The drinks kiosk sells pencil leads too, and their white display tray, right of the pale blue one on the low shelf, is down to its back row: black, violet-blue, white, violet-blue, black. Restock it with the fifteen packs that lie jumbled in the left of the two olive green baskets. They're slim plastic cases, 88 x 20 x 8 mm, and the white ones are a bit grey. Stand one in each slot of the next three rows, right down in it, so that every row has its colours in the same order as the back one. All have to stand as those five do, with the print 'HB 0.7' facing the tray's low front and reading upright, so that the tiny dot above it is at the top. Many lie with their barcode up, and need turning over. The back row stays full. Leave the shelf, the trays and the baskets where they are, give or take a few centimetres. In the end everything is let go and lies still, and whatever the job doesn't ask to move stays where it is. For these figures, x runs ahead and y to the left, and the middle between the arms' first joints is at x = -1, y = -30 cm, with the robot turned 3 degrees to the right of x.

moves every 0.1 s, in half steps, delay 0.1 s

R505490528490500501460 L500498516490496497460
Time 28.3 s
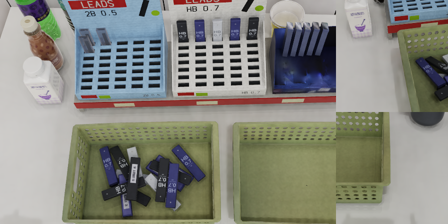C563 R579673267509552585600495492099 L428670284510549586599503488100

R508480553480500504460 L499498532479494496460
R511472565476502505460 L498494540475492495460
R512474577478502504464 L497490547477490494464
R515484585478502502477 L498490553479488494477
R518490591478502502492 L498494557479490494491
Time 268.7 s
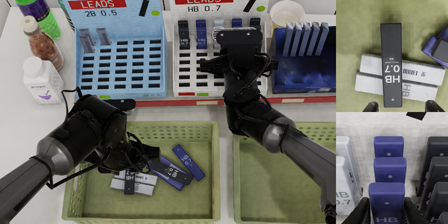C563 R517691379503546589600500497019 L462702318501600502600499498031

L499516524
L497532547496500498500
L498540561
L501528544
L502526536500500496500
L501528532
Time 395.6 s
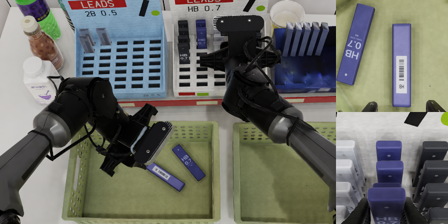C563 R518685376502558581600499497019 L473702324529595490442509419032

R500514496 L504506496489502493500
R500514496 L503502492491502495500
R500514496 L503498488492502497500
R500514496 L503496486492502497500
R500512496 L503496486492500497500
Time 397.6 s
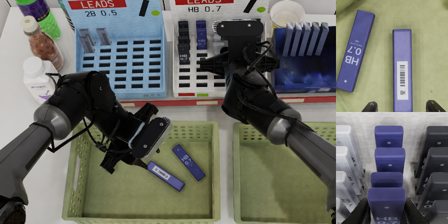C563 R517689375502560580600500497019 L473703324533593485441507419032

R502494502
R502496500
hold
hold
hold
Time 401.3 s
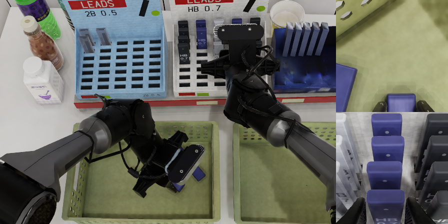C563 R518692375502560580600500497025 L485718315528593477440498420019

L500500500500500500493
hold
R499486486
R497474472
R497454454 L500488500
R496432440 L500476500500504500490
R498436444 L500474500
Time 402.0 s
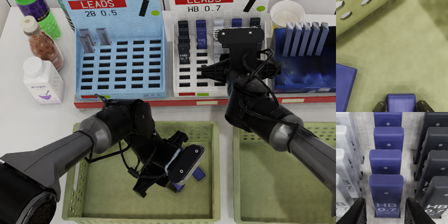C563 R517689371502560580600500498025 L485718315528593477440498420019

R508452439493496495500 L500446502504508498504
R517470432485488488500 L500422502510510495500
R516482444484488486500 L498432502510510497490
R514488446484484486500 L505428491505500489490
R512496446482480484500 L514426482502490482504
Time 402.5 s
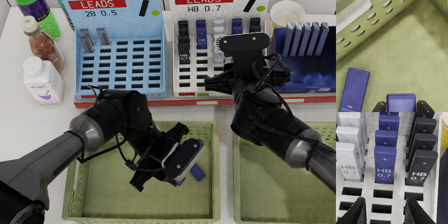C563 R519682360500564577600494504025 L486708315530593480437503422019

R510496457485484488500 L512438485500490484500
R509498455483480488500 L518444478494482479490
R511500451481476488500 L519448472489476475490
R508500443478468486500 L523444471487470469504
R508500443478466486500 L526442477486466467500
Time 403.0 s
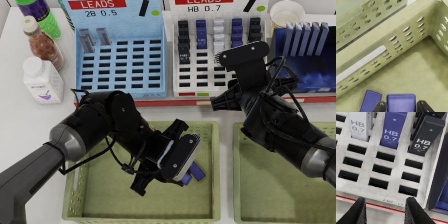C563 R520682351495573568597487521025 L490697311545587482445511417019

R504498443481464490500 L525442485486466467490
R502496441483464492500 L523442488486464467490
R498494442485462494500 L521444492486464467504
R494490442485460496500 L519444492484464467500
R492488443488458497500 L516442496484464467490
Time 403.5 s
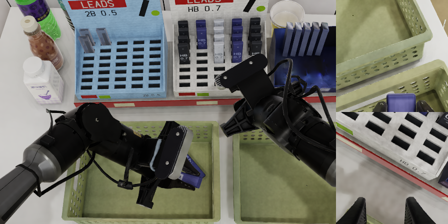C563 R520683340484581556587484547025 L495686306567573487467513406019

R488486441490458499500 L512442499484464467490
R486484441494456501500 L510442501484464467504
R484480443496456504500 L506444503484464467500
R482478446499456506500 L503444506483466468490
R480474446501458508500 L499444506483466468490
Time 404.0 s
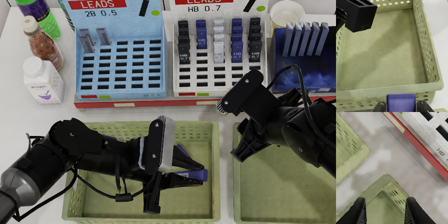C563 R518681330470584546568486572025 L498675305583556498492508401019

R478472446503458508500 L497444508483466468504
R478470446505458510500 L493446509483466468500
R478466448507458511500 L489448511483466468500
R478464448509458513500 L485448512483466468490
R479462450511458513500 L489462511443460472490
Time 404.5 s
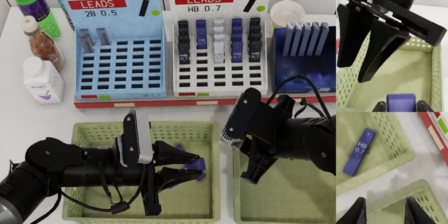C563 R514676320453580537546486588025 L497666306592538512515496401019

R477460452514460515500 L493478509405454472504
R477456454516462516500 L497490506376452471500
R477454454518462516500 L496494504366452472500
R479452456522464518500 L496494504364452470500
R479450456522464518500 L496492502364452470500
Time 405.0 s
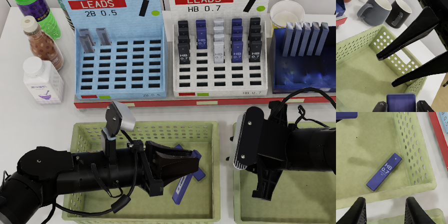C563 R510669312438572532523478595025 L496663307593532518537431437019

R479448458524466520500 L496492502366454472490
R480446460526468519500 L496492502368454472504
R487460469518478514500 L498494502412470481500
R489462473518482514500 L498492502420472482500
R489462475516484514500 L498492502424474484500
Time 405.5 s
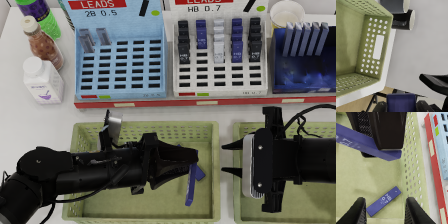C563 R507662306425560529506464593025 L496663307593532519528407522019

R489462475518482514500 L498492502422472482490
R492468481511486511500 L498492502448482487490
R494472481509490509500 L498492502457486490504
R494474481509490509500 L498492502461486490500
R494472481509490511500 L498490502455484491500
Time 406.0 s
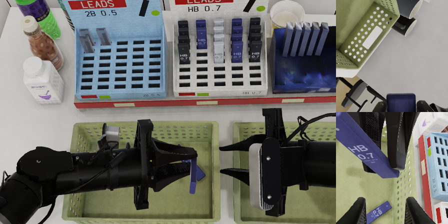C563 R507657304420553529502455589025 L496663307593532519513424563019

R494470481511490511500 L498492500455484491500
R494470481511490511500 L498490502455484489500
R494472481509490511500 L498490502463486490500
R494478485505492508500 L498490502477492494500
R495484486501494506500 L498490502490496497500
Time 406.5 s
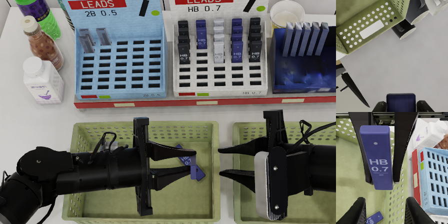C563 R506654303417548529499448585025 L496663307593533519501446584019

R497486488499496506500 L498488502
R497486490501496506500 L500490502
R497486490501498506500 L498490502
R497488488 L498490504504500500490
R497490490 L500490502
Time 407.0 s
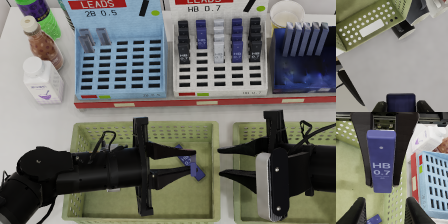C563 R506653302416546528499447585025 L496663307593533519500449586019

R497494492 L500492500502500498504
R498498496 L500496500
L500498500500500500490
hold
L500498500500500498504
